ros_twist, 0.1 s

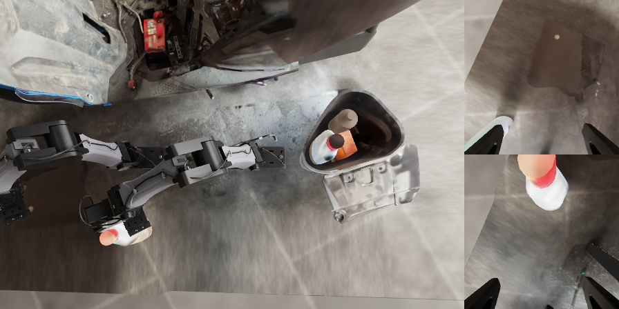R -201 181 405, -27 22 -94, 87 48 -13, 86. L -164 560 442, -19 40 -90, 91 42 0, 84. Camera -122 -204 1362, 13 7 -99, 1 -100 -7

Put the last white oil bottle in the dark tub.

right_twist: {linear: {x: -0.165, y: 0.204, z: -0.009}, angular: {x: 0.65, y: 0.05, z: 0.29}}
right_gripper: {position: 0.085}
left_twist: {linear: {x: 0.000, y: 0.000, z: 0.000}, angular: {x: 0.00, y: 0.00, z: 0.00}}
left_gripper: {position: 0.085}
